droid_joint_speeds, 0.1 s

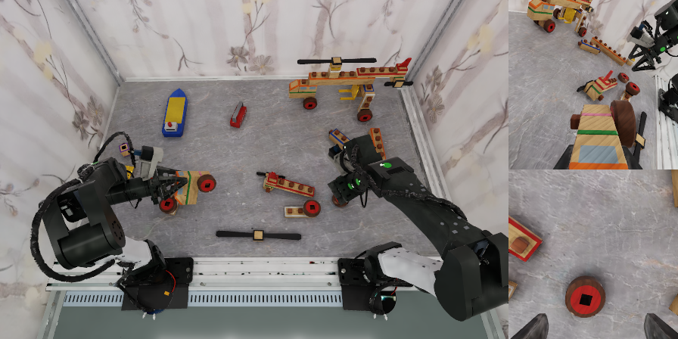R joints 20 67 42 -47 3 -13, 233 -239 90, 32 4 -95, 49 -86 13, 77. L joints 23 86 41 -67 78 83, 228 230 155, 35 -92 -19, -80 -40 46, 31. Camera -127 9 879, 47 2 -88, 1 -100 -2

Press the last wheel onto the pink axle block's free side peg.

[-0.14, -0.04, -0.05, -0.07, -0.12, 0.00, 0.20, 0.00, 0.00, 0.00, 0.00, 0.00, 0.00, 1.00]
